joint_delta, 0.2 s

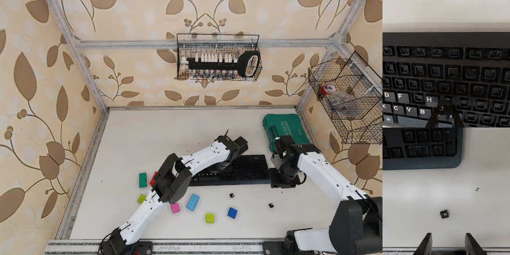R joints 6 80 57 -67 1 6, 220 -285 103, -1 0 -100, 0 -100 0, 36. L joints -52 142 124 -72 -16 -54, 329 -44 37, 21 17 -96, 5 -99 -16, 14. Camera -123 52 905, 63 1 -78, 0 -100 -1

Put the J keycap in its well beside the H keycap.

R500500500500500500501 L500500500500500500494
